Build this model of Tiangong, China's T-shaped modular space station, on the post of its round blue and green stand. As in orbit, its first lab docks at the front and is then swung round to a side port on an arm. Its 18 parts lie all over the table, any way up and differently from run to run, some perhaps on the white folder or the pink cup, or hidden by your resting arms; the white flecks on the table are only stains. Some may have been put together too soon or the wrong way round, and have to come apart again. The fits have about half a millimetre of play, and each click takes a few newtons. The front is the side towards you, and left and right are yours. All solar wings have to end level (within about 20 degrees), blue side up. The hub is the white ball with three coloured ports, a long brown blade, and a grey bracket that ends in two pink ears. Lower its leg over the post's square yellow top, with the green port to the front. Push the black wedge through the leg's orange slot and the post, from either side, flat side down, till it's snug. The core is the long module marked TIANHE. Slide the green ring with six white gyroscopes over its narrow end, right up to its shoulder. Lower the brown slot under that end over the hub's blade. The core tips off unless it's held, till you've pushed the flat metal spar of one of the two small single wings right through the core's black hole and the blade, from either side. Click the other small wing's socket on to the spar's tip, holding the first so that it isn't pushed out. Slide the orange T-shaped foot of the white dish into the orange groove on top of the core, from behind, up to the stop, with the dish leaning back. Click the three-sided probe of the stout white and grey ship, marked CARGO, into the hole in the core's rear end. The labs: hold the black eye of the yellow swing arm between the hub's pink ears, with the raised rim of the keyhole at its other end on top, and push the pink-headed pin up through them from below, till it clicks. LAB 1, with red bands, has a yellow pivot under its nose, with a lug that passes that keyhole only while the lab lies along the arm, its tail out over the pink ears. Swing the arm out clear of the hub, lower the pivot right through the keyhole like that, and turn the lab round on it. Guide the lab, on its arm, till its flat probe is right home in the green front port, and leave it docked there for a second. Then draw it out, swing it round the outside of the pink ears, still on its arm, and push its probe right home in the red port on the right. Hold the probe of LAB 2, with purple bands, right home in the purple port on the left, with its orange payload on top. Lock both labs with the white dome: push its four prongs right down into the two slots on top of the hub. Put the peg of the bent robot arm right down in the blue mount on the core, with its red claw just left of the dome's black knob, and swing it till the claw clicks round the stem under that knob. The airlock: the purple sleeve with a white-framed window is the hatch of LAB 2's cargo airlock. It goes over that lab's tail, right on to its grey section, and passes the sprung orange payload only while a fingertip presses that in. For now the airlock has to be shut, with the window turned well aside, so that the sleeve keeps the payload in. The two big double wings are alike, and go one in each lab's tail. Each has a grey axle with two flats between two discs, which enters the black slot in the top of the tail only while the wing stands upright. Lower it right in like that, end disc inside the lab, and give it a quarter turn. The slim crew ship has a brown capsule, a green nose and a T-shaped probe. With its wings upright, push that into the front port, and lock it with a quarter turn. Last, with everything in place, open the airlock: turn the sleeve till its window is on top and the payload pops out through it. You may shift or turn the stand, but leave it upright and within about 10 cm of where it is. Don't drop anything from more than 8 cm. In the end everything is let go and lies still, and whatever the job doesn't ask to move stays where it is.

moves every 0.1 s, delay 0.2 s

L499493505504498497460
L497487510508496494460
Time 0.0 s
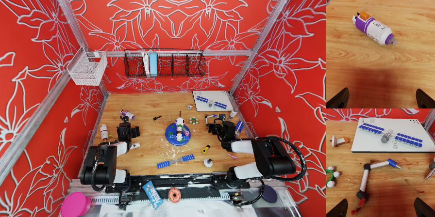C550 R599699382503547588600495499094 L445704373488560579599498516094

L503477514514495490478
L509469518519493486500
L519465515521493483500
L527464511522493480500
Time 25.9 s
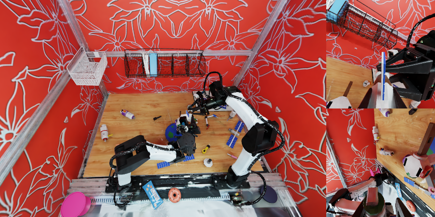C550 R542649369411545492545589500041 L541648361513490599588455484027

R500497500 L501502500
R500498500 L501502500
L501502500
L501502500
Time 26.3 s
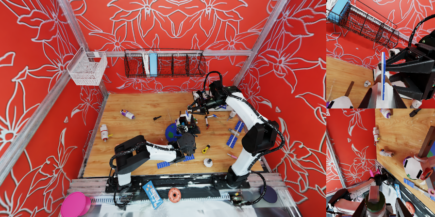C550 R542649370411545493545589502041 L541648361512490599588455485027

L501502500
hold
hold
R500500499499500500460
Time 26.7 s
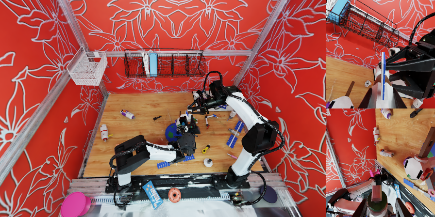C550 R542649370411545493545589502041 L541648361512490599589456485027

R500500499499500500460
R501502499499500499478
R501502499499500499478
R501502499499500499478
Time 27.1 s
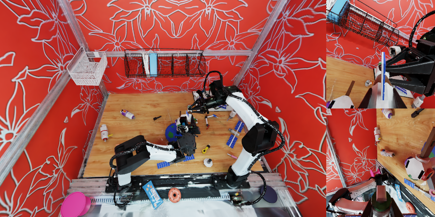C550 R542648370411544493544590503024 L541648361512491599589457485027

hold
hold
R501502499
R500502499
R500502499
R500502499
R501502500
R501502500
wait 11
R508510502497503496490 L500500500500501500514
R516518503495505492490 L500500500500501500514
R526529504492507487490 L501500500500501500513
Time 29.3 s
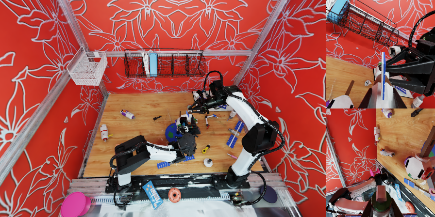C550 R542648370411545493545589503024 L541648360512491599589457485028

R531535504490508485490
R524530503491506488490
R524533502490506487490 L500503494
R525534501490506487490 L500503487
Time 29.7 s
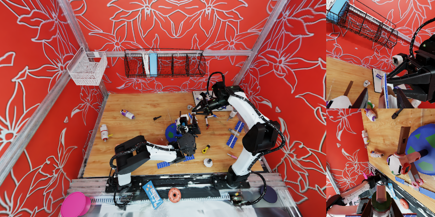C550 R550655371418556495557582494024 L541648360513490599588456484040

R521529501491506489490 L500503486
R524531502490507488490 L496505481
R525533502489507487490 L492506478
R522529502490507489490 L490506481
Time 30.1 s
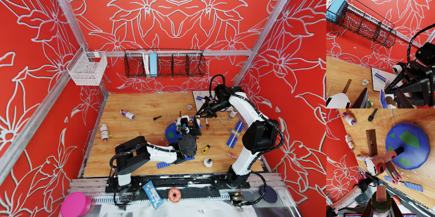C550 R557663371427568495568572485024 L543648358514490598588456483040

R524533501489508488490 L487499482
R526534500488509487490 L483493483500498501500
R522529500490508489490 L483493486
R525532502489509488490 L478486490500498503500
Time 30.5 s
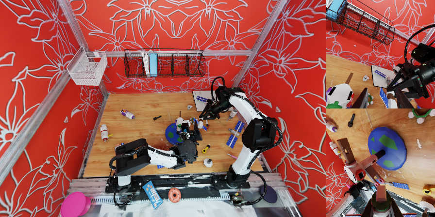C550 R565672372437577494576561477024 L543650352515490598589457482040

R527534502489510487490 L474481495501498506500
R523530501490509489490 L475484498500498508500
R524531501490510488490 L473481499501499512500
R524531502490510487490 L473481500500501517500
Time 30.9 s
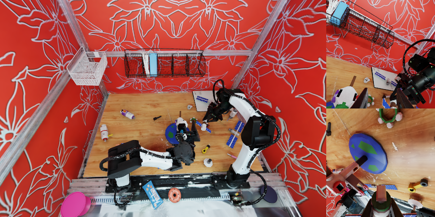C550 R573680372448585491582547468024 L537643349515489598588457481040

R523530503491510488490 L473485501500501520500
R526534502490510487490 L470483504500502522500
R528536501489511485490 L470487505500503525500
R525532501491510487490 L477496506500504526500
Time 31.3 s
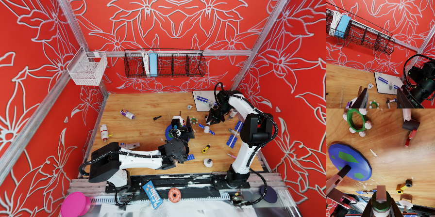C550 R581688372460590487586532460024 L529632348516488598590462480040

R526534501491510486490 L476498507499505527500
R528536500490511485490 L476500508498506529500
R523530500492510488490 L481504507498505526500
R519534499493509490490 L477501508497506525495
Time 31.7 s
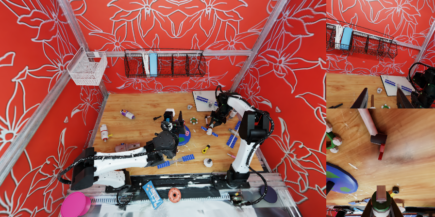C550 R589696373472594481587516453024 L518624349520490597595477478040

R516536499494508491490 L474498510497507526495
R511531500496507493490 L477497509497506522500
R507523500497506496490 L473497509496508522500
R503512500499505498490 L473502510495509523500
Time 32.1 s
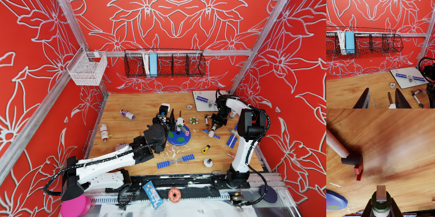C550 R595705373482596477586504448024 L509622353525497597597497475036

R501507500499505499490 L477506510494508521500
R500506499499505500490 L475509508493510521500
R499505498498505501490 L474512508492512522500
R499505498498505501490 L479511507494510517500
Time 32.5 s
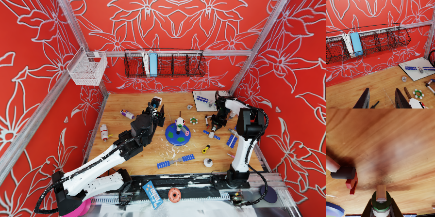C550 R596708373485596477585501448023 L499621357529505595595513470036

R499505498498504501490 L481514505493512516500
R499504498498503501490 L482517506492514516500
R498503499 L475521511491514516500
R498501499 L476524512491515515500
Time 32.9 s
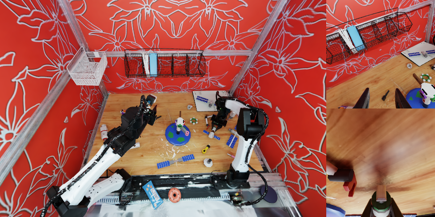C550 R596709373484596476584500445023 L489625361534519592589526462036

R498500500 L488523507492516512500
L492526507492516510500
L492526507493516508500
L487527511493515508500
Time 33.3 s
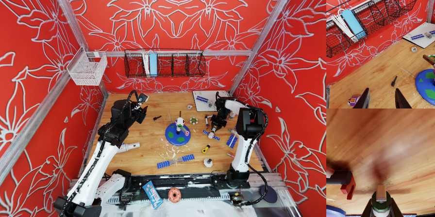C550 R596710373484596475583500444023 L478633367537534587582532452036

L488531512492514507500
L491534512492515505500
L492534512493514504500
L495522508496511502500
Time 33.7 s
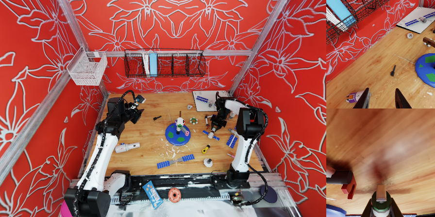C550 R596710373483595475583500444023 L472645371543546578574532441036

L498525508496511501500
L498529508496511500500
L496538512494510500500
L497532509495508500500
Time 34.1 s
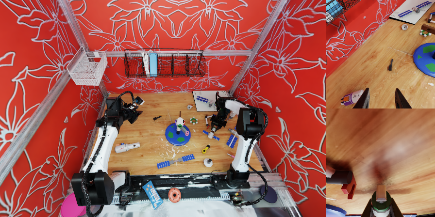C550 R596710373483595475583500444023 L469653375549552570567529431036

L500534509495508498500
L501535510496508497500
L500542514495508496500
L500536510496506496500
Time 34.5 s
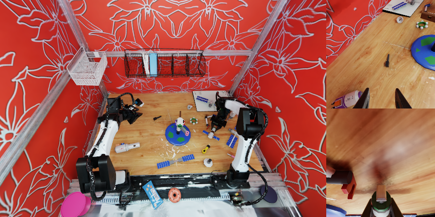C550 R596710373483595475583500444023 L468663378554556562562524425036

L502535510497506495500
L505533511498506494500
L506539515497506494500
L505534510497505495500
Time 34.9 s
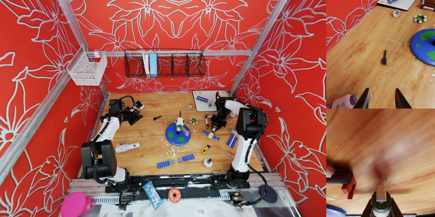C550 R596710373483595475583500444023 L468675383559558556558517421036

L508533509497505494500
L511531510499505493500
L515538513498506491500
L513533508497505493500
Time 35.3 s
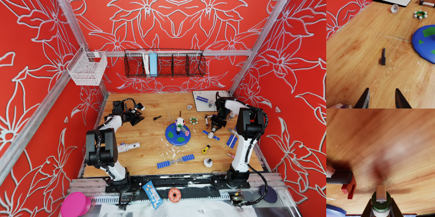C550 R596710373483595475583500444023 L469686387564557551556512418036

L514530508497504493500
L517523508499503493500
L518524509499503492500
L516523507498502493500
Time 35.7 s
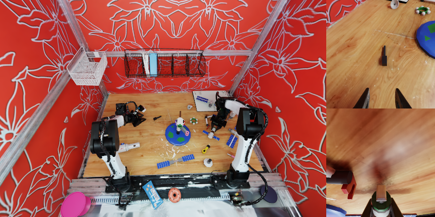C550 R596710373483595475583500444023 L471696392568555548553508416036

L511516503497502494500
L511511502498501495500
L512508502498501495500
L513509502498501496500
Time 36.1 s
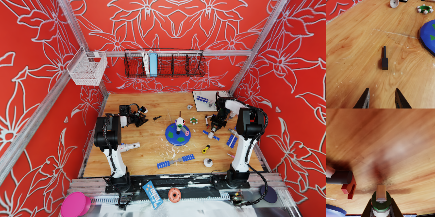C550 R596710373483595475583500444023 L474703395571553547552506415036

L512510501497501496500
L511510501497501496500
L510509502497501497500
L510509502497501497500
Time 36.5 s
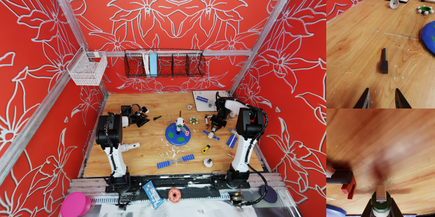C550 R596710373483595475583500444023 L476705396572551547552506415036

L509507502498501497500
L507503503499500497500
L505501503
L504500502
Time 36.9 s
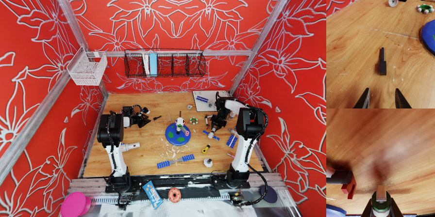C550 R596710373483595475583500444023 L478707396573551546551504414036

L504501500498501498500
L504502499497501498500
L504502499497501498500
L504502498497501498500
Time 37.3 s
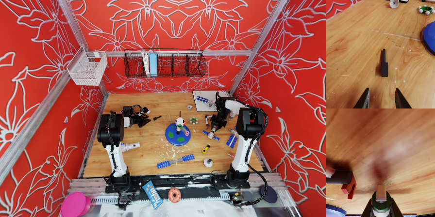C550 R596710373483595475583500444023 L478707397573550547552505415036

L503503498497501498500
L502502498
L501501498
hold
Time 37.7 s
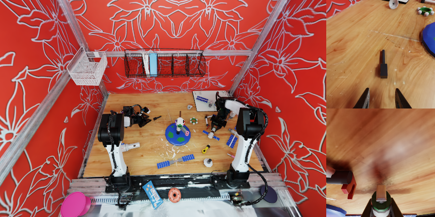C550 R596710373483595475583500444023 L479707397574550546551503414036

hold
hold
hold
hold
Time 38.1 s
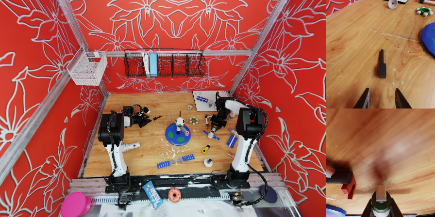C550 R596710373483595475583500444023 L479708397574550545551501414036

R501503500
R501506500
R501509500
R501512500500499500490
R502514499
R502515498
R502512498
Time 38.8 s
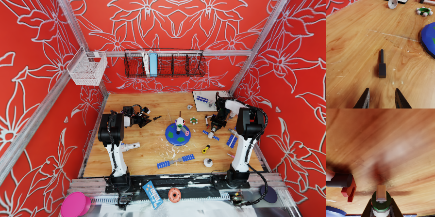C550 R596711373483595476583500444023 L479708397574550545551501414036

R501509499
R500506499
R500506498
R500505497
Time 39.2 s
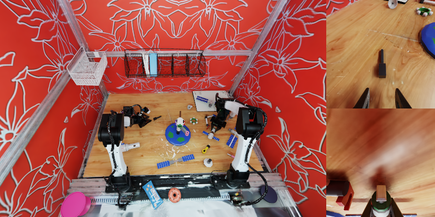C550 R596713373483595476583500444023 L479708397574550545551501414036

R500504498
R500503499
hold
hold
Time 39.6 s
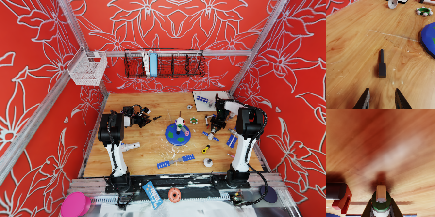C550 R596714373483595475583500444023 L479708397574550545551501414036

hold
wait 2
L508504504
L514507508
L516509510
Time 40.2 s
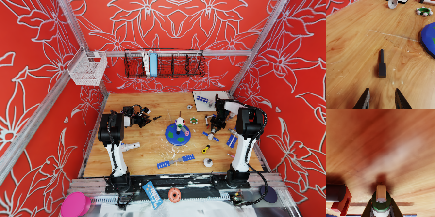C550 R597714373483595476583500444023 L479708397574550545551501414036

L513512513
L508512514501497501500
L505511515501496502500
L503508514502496502500
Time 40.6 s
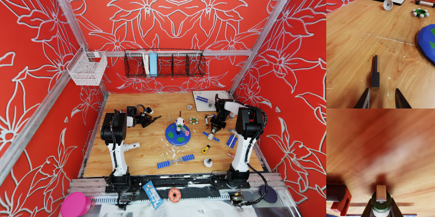C550 R597714373483595475583500444023 L485709397576549542548500412036

L503507513501496502500
L502508513501497501500
L503509513501497501500
L504510513501497501500
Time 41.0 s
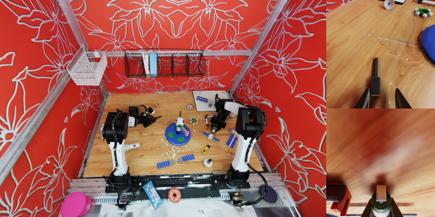C550 R597714373483595475583500444023 L487711399576549543549501413036

L503509511501497502500
L501507510501497502500
L498505510502497502500
L497505509501497502500
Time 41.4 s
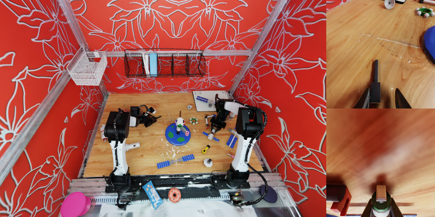C550 R597714373483595475583500444023 L489712400576549543549500413036

L497505509501497501500
L497505508501497501500
L497505507
L498503504
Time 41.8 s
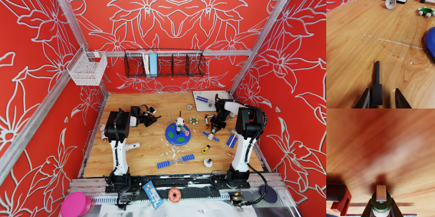C550 R597714373483595475583500444023 L489712401575550544550501413036

L498500503
L499499502
hold
hold
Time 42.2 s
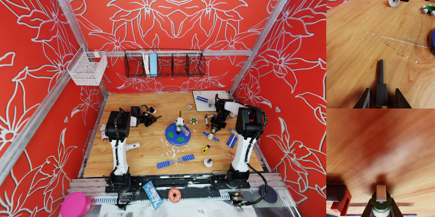C550 R597714373483595475583500444023 L489714402574550545551502414036

hold
hold
L500500499500500500464
L500500499500500500464
L500500499500500500485
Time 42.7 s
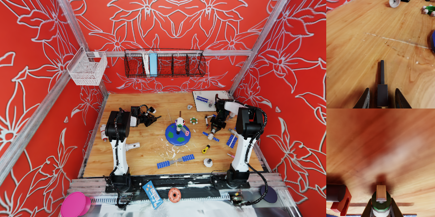C550 R597714373483595475583500444023 L489713402574550545551502414026

L500501499499500500488
L500501499499500500488
L500500499500500500487
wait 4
R500499500499500500514 L501493498
R500499500499500500514 L501485498500501500490
R500499500499500500512 L504477492499505501490
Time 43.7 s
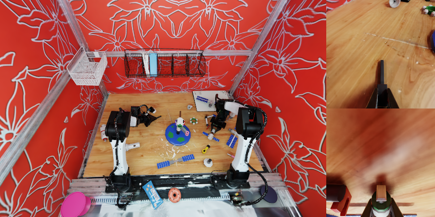C550 R597714373483595475583500444024 L489713402574550545551502414013

R500499502 L509469485499509501490
R502491505 L516464475500516501490
R503484507 L524463466502522500490
R503485507 L522472469502520499490
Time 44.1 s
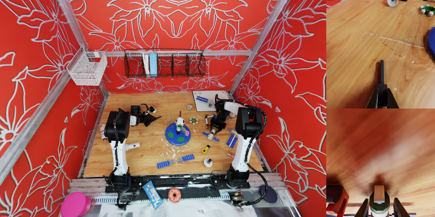C550 R597715372483595474583499444036 L489711401574552542549500413013

R504479505501499500500 L523477463500522498490
R505475503501498500500 L523478460500524498490
R505476504 L520478466501521498490
R504475502506495501500 L523473463501523497490
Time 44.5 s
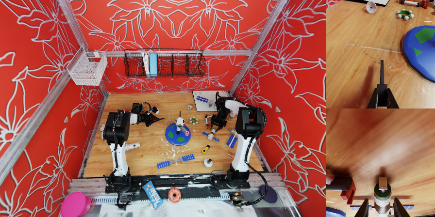C550 R597710374483595474583500444036 L495706393580553529534500406013

R502474499509493501500 L524471458501525497490
R502476499510493501500 L519473464501521497490
R500471499515490502500 L521472460500522496490
R498470499519487503500 L523472457499523496490
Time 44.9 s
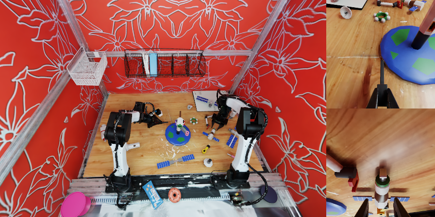C550 R597706375483596476585502448036 L501703385583554513515500401013

R498470497522484503500 L528473461499520496490
R498469500526483503500 L531475465498517495490
R497469503527482503500 L521481473498511496490
R497470505528482503500 L511482483498506496490
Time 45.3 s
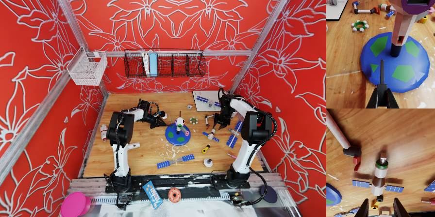C550 R597698371483598486590510459036 L509700377584554497496501400013

R496471506528481504500 L504483490499503495490
R496471506528481504500 L502483492499502495490
R495470506528481504500 L502483492499502495490
R494469506528481504500 L502483493499502495490
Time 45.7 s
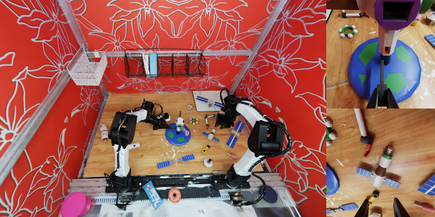C550 R597691368481598502596519477036 L513699373583554491490500400013

R494468506529480504500 L501485493499502496490
R493468506529480504500 L500489495500502497490
R493468506529480504500 L500495497
R492467506529479504500
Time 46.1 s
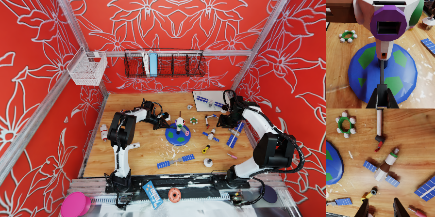C550 R597684365476595518597525497036 L514696372585552490489500401013

R492466506530479504500
R492466505530479504500
R491465504530479504500
R490464504530478504500
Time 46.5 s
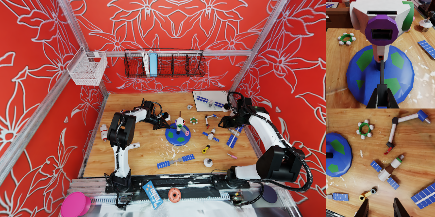C550 R596677363468589532595527519036 L514695371586550489488499401013

R490464504531478504500
R490464503531478504500
R490464502531478503500
R489462501531477503500
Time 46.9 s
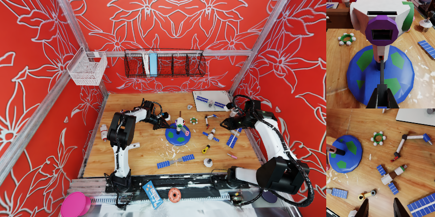C550 R595670361459580543589525539036 L514695371586550489488500401013

R488464500530478503500
R488467499528480503500
R488470498524482503500
R490476498519487503500
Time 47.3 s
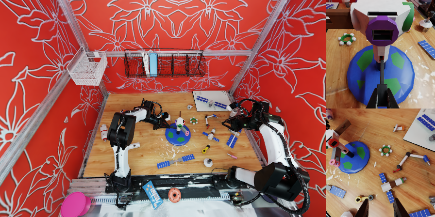C550 R595663360448569551580517558036 L514695371586550489488500401013

R491478498517489503500
R492478499516490502500
R492477499517490502500
R493476498517490502500
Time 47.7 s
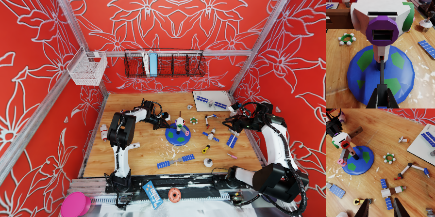C550 R593659359441562553573511568036 L514695371586550489488500401013

R493475498517490502500
R494476499516492502500
R494478501514494502500
R495479502512496502500
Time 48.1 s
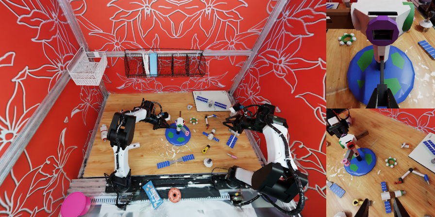C550 R593658358437557553568507573036 L514695371586550489488500401013

R496481503511497501500
R496482503510497501500
R497482503510497501500
R497483503509498501500
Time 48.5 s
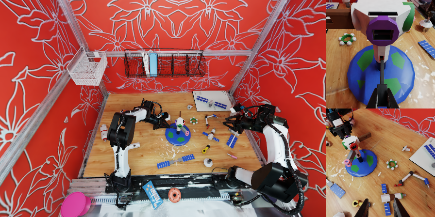C550 R592657358435555553566505575036 L514695371586550489488500401013

R499488503507499500500
R499493502504499500500
R501498502
R501500502
